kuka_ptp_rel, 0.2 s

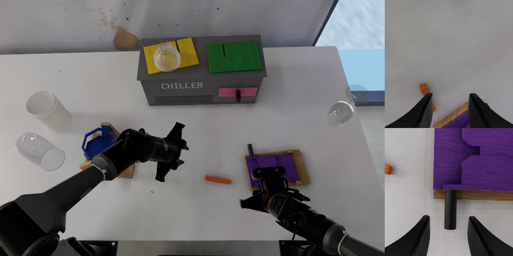R joints 49 65 -21 -23 34 57, 171 -193 68, 38 6 -92, 11 -99 -2, 35. L joints -37 91 -60 -16 39 -91, 277 45 130, 24 -36 -90, 86 -36 37, 34. Camera 6 -18 852, 44 4 -90, 1 -100 -4

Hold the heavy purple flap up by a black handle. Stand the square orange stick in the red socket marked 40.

R: PTP_REL {A1 0.00, A2 0.06, A3 0.01, A4 0.01, A5 0.00, A6 0.00}
R: GRIP(34.7)
L: PTP_REL {A1 -4.10, A2 8.97, A3 -5.88, A4 -2.00, A5 2.80, A6 -8.48}
L: GRIP(33.6)
